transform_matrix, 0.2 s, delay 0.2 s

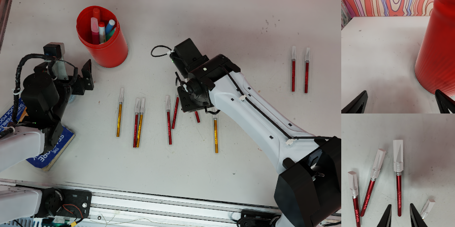R 311 -50 43, 4 3 -100, 36 -93 -1, 25. L 378 304 57, 89 4 -45, 4 -100 -1, 93. Camera 140 4 746, 18 2 -98, 11 -99 0
right matrix: 0.934 0.355 0.036 0.311 0.355 -0.935 0.025 -0.050 0.042 -0.011 -0.999 0.043; gripper: 0.025
left matrix: 0.454 0.041 0.890 0.378 0.011 -0.999 0.041 0.304 0.891 -0.009 -0.454 0.057; gripper: 0.093

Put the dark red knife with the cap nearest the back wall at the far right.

right matrix: 0.937 0.348 0.031 0.308 0.347 -0.937 0.029 -0.047 0.040 -0.017 -0.999 0.042
